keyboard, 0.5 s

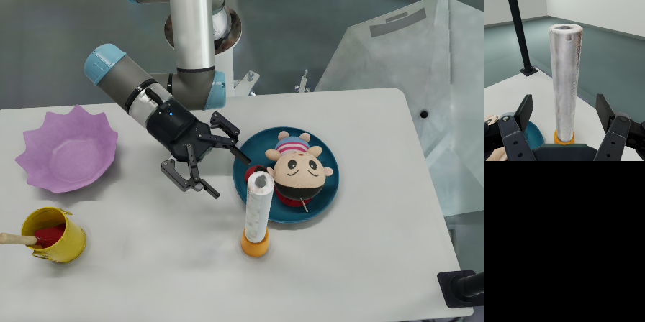R -13 617 283, 75 25 -61, -63 0 -77, 80. Camera 887, 0 89 46, 100 -1 0

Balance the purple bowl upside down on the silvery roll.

> a22 f58 s18 i16 e11 j3 x1
